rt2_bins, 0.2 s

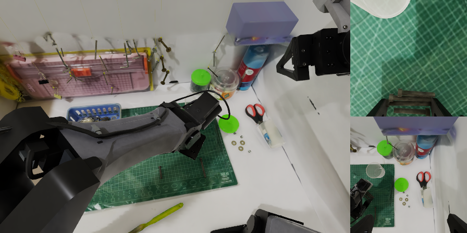R 279 -317 310, 55 0 -84, 0 -100 0, 92. L 271 -112 17, 26 -18 -95, -59 -81 -1, 54. Camera 50 -14 558, 50 -14 -85, -16 -98 6

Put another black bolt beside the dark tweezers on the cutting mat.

0 128 128 128 128 128 128 0 129 126 148 128 128 128 132
